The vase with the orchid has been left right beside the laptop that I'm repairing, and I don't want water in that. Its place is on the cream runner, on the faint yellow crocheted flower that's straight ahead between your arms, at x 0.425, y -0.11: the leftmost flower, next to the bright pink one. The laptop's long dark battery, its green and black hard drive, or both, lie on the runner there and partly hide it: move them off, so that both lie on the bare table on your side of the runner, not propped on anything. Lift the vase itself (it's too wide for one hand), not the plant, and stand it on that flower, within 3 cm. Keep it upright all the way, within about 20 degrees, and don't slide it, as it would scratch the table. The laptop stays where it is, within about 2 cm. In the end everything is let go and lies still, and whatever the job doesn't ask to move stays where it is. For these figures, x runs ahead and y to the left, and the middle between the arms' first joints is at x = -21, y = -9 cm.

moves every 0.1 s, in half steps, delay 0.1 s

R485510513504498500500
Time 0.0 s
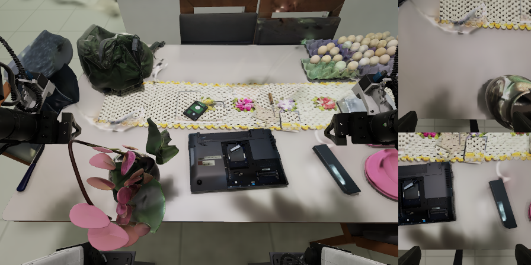C556 R593603316500589546600501498094 L416601323502587550600500495094

R469520525506496498500
R446534547512494497500
R435532559520496497500
R429528571526498497500
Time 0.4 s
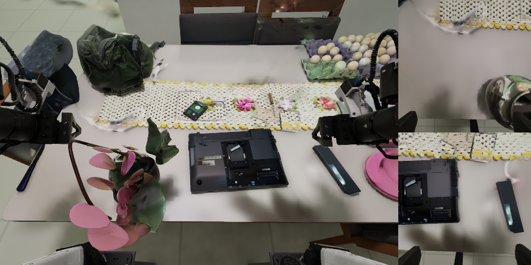C556 R586610320498590544600500504094 L416601323502587550600500495094

R429522577530500497500
R430518583534502498500
R430520587532504499500
R428522589532504499500
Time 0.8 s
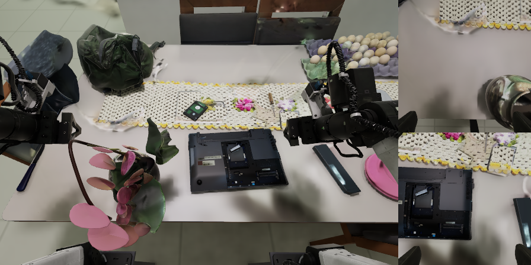C556 R573618329497586550599498510094 L416601323502587550600500495094

R426526593530502499500
R424532594528502499500
R422530594526502501500
R420528594528502501500
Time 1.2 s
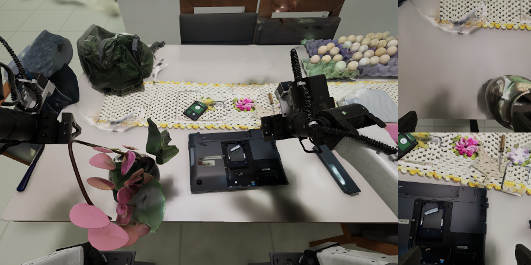C556 R560625340497582558599494514094 L416601323502587550600500495094

R418526594528502501500
R418526590526502501500
R418524590526502501500
R416518590526500501500
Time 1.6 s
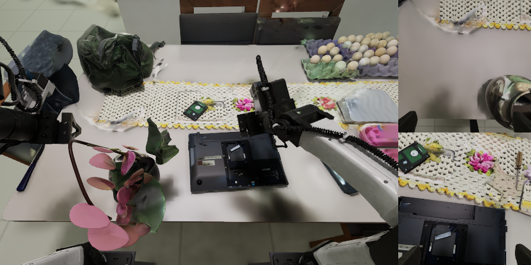C556 R547634351496578563598491517094 L416601323502587550600500495094

R412508594528500503500
R408496598532500505500
R406492598532500507500
R406496596530500505500
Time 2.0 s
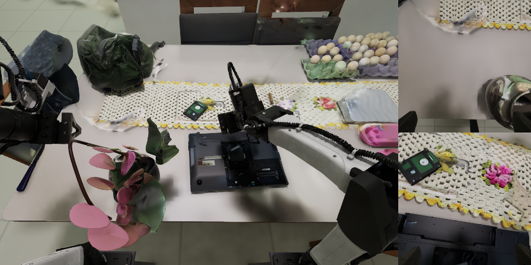C556 R534642362496574567597487520094 L416601323502587550600500495094

R406500594528500505500
R406502592526500505500
R406506588526498503500
R408508588526498503500
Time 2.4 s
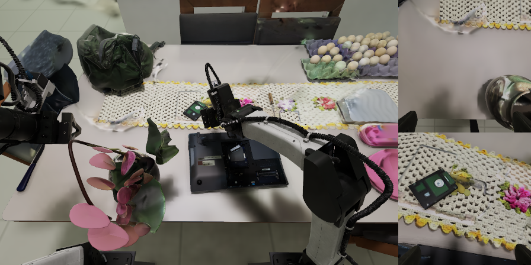C556 R520647374494568573596485522094 L416601323502587550600500495094

R408512584524498501500
R408518582524498501500
R408522580522496499500
R417530572520496499500
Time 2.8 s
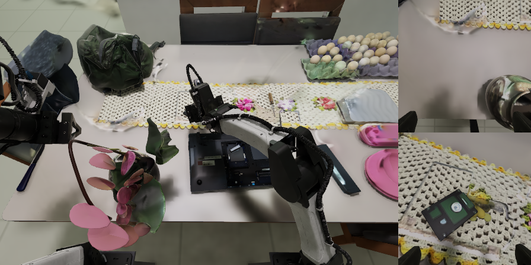C556 R506653387492562578596484522094 L416601323502587550600500495094

R425536564520496497500
R446538547516498497500
R460538534514498497500
R475518521512498499500
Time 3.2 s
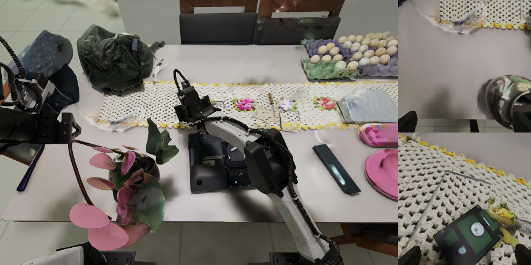C556 R497662395491559581595481524094 L416601323502587550600500495094

R481496517512500501500
R483482515512500503500
R485480515512500503500
R485484513510500504500
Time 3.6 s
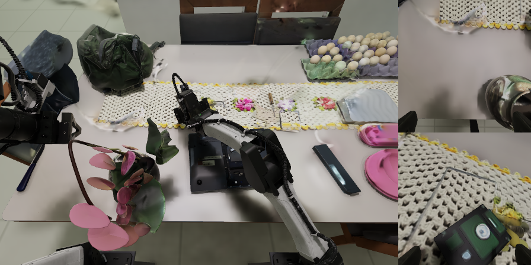C556 R496665396492558581595480524094 L416601323502587550600500495094

R484484511510500502500
R486490509508500502500
R490498504
R496504502
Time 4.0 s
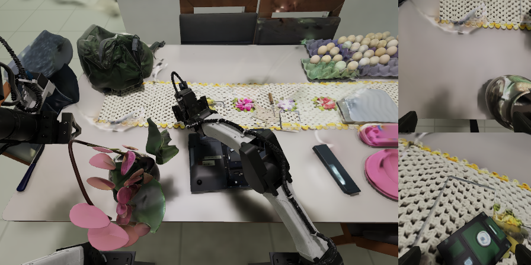C556 R494663397491554583595481523094 L416601323502587550600500495094

R500504500
hold
hold
hold
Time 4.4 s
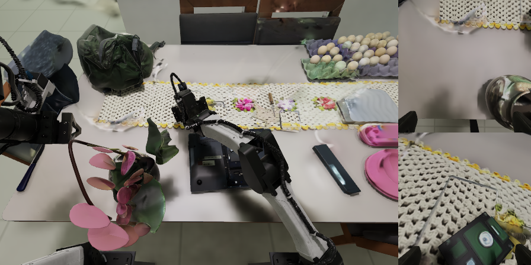C556 R493663397491554584595480523094 L416601323502587550600500495094

R498514510498500500500
R497530518496500500500
R497548522
R503566516490500496500
R506568508490500494500
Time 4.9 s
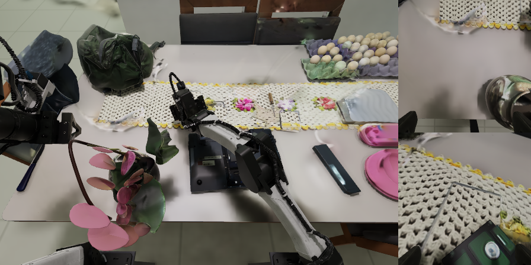C556 R491665401490552585596482522094 L416601323502587550600500495094

R508558504490500496500
R510542498490498496500
R512528497492498498500
R516518497494498498500
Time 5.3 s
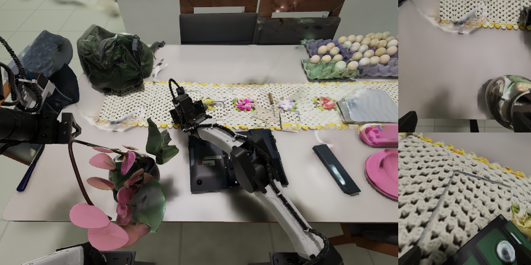C556 R491673401491554584595481523094 L416601323502587550600500495094

R520516497494498498500
R532516497494498498500
R544512496
R560504495494500500500
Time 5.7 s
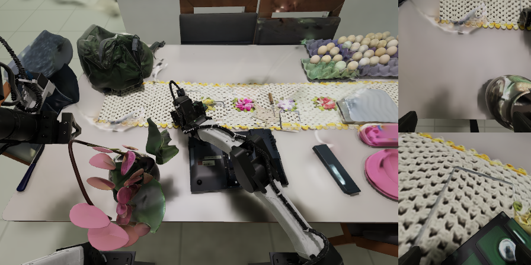C556 R491674401490553584595481523094 L416601323502587550600500495094

R576504493492500496500
R584502492490500496500
R586502490490498496500
R582502488490498496500
